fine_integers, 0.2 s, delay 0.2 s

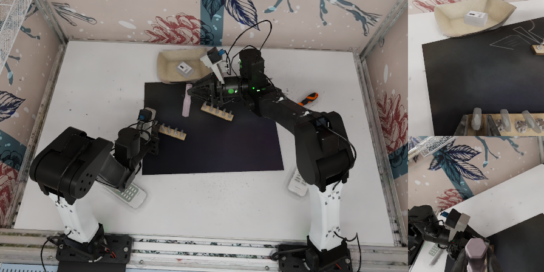R 428 61 176, -7 99 -13, 88 0 -47, 19. L 379 181 26, 86 -28 -43, -31 -95 1, 19. Camera -41 17 891, 42 0 -91, 5 -100 2
42834,6138,17572,-14767,-9564,-7383,1947,37882,18102,2621,24852,-3907,15721,1880

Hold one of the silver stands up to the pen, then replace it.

42551,6112,18711,-14316,-9890,-7705,660,37893,18102,2631,24852,-3899,15733,1856
